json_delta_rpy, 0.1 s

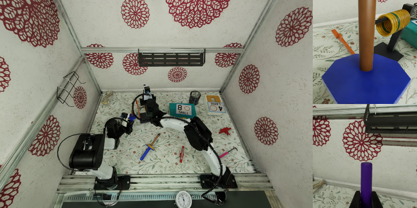R 496 121 266, 97 23 7, 24 -97 -2, 12. L 364 226 97, 81 -47 -36, -48 -87 7, 19. Camera -127 54 885, 64 -1 -77, -1 -100 0

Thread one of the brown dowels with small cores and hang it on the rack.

{"right": {"grip": 0.00}, "left": {"position": {"x": 1.5, "y": -2.9, "z": 0.5}, "rotation": {"roll": -0.2, "pitch": -0.5, "yaw": -0.5}, "grip": 0.00}}
